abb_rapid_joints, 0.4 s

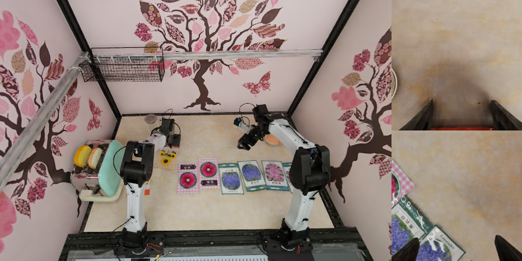R joints 9 113 96 -55 -16 -38, 436 -190 121, 25 32 -92, 76 -65 -2, 93. L joints -11 127 87 -14 -1 -2, 534 202 15, 57 -9 -82, -16 -99 0, 71. Camera -119 67 888, 64 -1 -77, -2 -100 -1
T_ROB_R: MoveAbsJ [8.8,113.0,95.9,-54.9,-15.9,-38.2], vmax, fine, tool0;
T_ROB_R: g_MoveTo 93.4;
T_ROB_L: MoveAbsJ [-10.8,127.3,87.2,-14.2,-0.6,-1.9], vmax, fine, tool0;
T_ROB_L: g_MoveTo 71.5;

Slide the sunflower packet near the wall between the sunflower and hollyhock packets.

T_ROB_R: g_MoveTo 93.8;
T_ROB_L: MoveAbsJ [-11.2,118.3,72.4,-11.7,-3.3,-6.8], vmax, fine, tool0;
T_ROB_L: g_MoveTo 71.7;
